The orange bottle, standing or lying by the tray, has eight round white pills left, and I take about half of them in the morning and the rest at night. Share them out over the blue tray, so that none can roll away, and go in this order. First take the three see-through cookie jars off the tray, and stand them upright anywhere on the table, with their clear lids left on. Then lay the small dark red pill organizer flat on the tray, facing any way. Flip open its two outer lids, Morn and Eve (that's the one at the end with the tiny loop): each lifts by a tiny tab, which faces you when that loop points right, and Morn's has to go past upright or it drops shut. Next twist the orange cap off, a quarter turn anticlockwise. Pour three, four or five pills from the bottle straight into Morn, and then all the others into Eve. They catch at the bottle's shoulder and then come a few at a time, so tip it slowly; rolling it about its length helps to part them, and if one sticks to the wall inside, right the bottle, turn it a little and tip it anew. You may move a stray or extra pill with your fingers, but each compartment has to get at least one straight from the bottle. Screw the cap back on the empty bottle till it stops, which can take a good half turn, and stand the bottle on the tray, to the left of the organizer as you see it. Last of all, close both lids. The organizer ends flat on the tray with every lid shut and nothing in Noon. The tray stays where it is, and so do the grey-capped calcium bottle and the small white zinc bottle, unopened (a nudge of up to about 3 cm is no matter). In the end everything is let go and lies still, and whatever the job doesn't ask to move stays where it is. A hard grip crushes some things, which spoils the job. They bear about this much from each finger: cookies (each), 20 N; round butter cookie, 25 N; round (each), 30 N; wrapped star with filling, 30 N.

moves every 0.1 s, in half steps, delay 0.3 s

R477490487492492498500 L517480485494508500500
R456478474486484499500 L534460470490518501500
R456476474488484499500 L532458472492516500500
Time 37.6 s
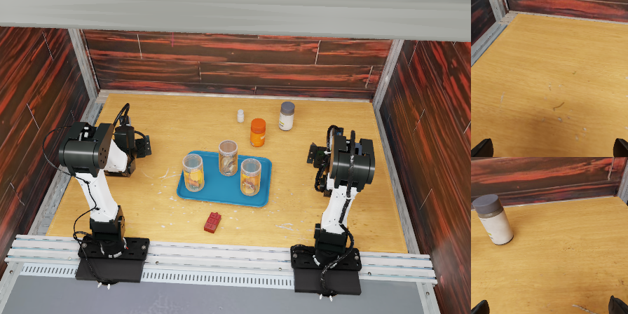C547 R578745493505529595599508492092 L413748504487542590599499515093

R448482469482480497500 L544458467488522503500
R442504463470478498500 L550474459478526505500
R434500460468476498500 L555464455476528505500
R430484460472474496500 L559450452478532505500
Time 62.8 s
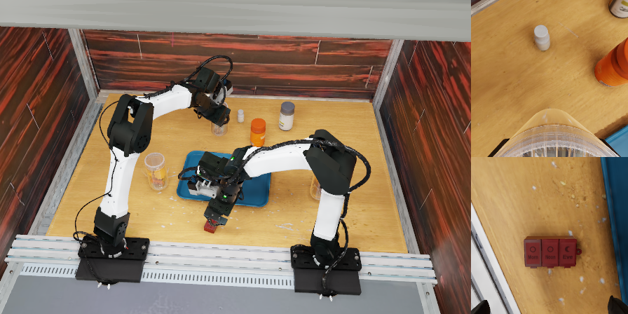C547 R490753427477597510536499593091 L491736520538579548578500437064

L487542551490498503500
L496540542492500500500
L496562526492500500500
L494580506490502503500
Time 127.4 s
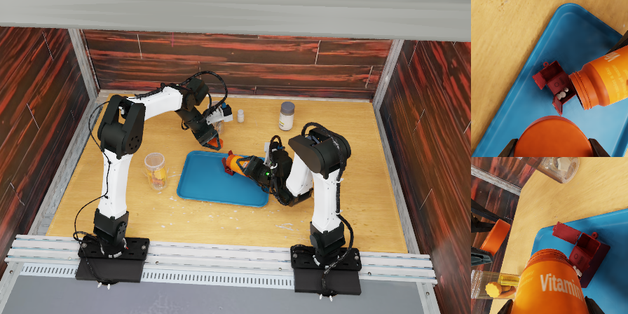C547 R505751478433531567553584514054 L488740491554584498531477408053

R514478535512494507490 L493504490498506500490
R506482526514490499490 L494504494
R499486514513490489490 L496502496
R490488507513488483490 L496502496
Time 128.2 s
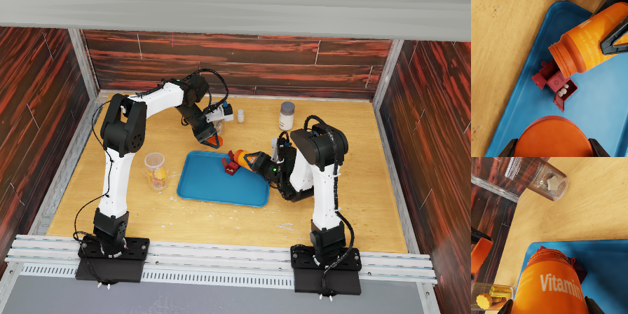C547 R511753485434530568555582517054 L488739491553585494523479405053

R490484505526482462490
R492484504530480458490
R494486504531478456490
R494486504531478454490
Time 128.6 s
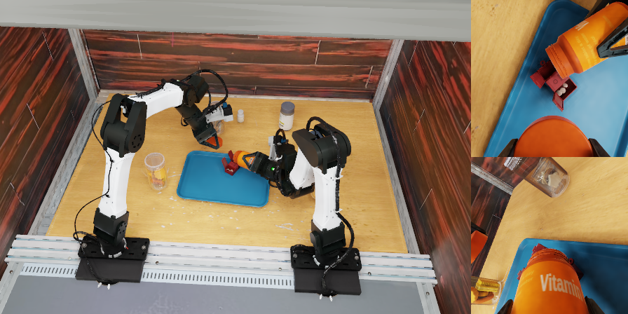C547 R510754485434534567561576522054 L487739490553585493522479405053

R494486504533478454490
R494484506533476454490
R494484506533476454490
R496484506533476454490
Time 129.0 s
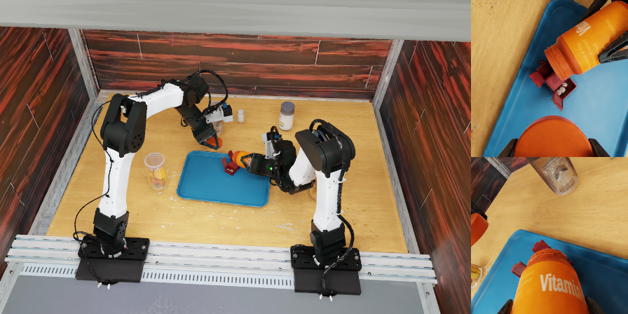C547 R510754484435539565573556539054 L487740490553585493523478405053

R494482506531474456490
R496484506531474456490
R494482506531474456490
R494482504531472456490
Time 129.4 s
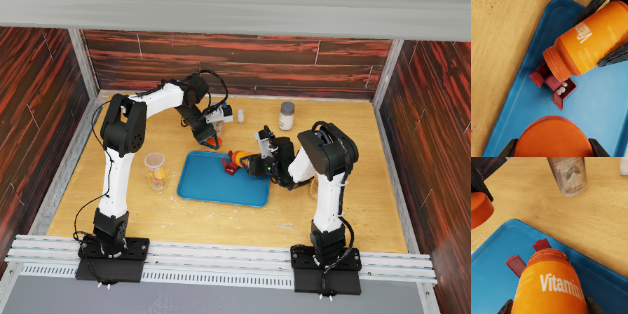C547 R509754485436543564577536553054 L487740490553585493523478405053

R494482504531472456490
R496480504529472456490
R496480504526472456490
R494478504524472457490
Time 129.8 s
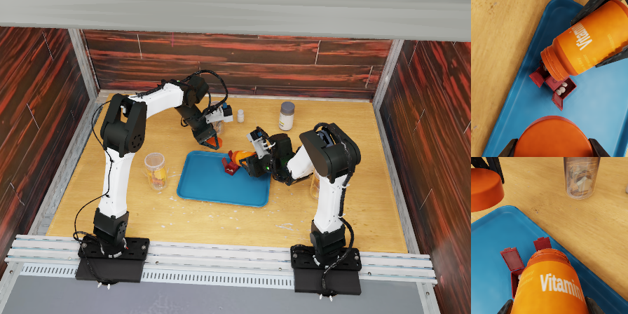C547 R509755486438549562574509567054 L487740490553585493523478405053

R494478504522470457490
R496482502520470457490
R498484500518470457490
R498484498516470459490
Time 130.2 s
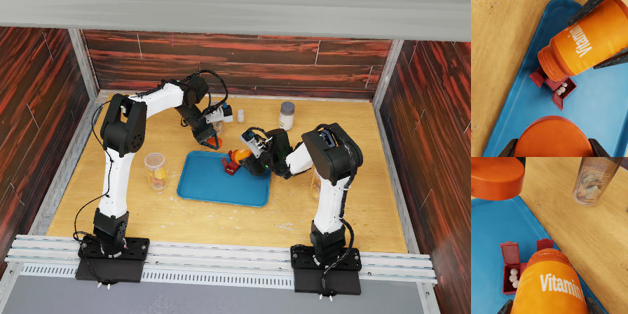C547 R509754487441554560564486575054 L487740490553585493523478405053

R498482498516468459490
R498482498516468459490
R500480496516466459490
R500482496516466461490
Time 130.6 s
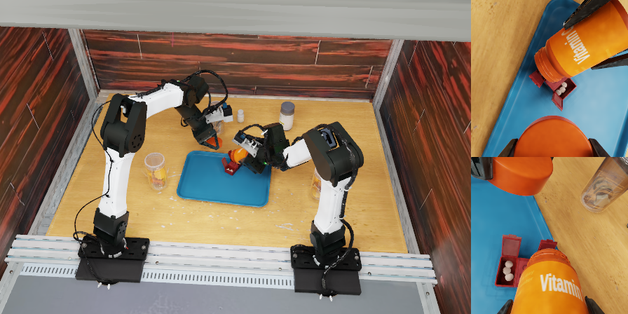C547 R509754488444561557548468582054 L487740490553585493523478405053

R500484496514464461490
R500484494516462463490
R500488494518462463490
R502494492518460463490
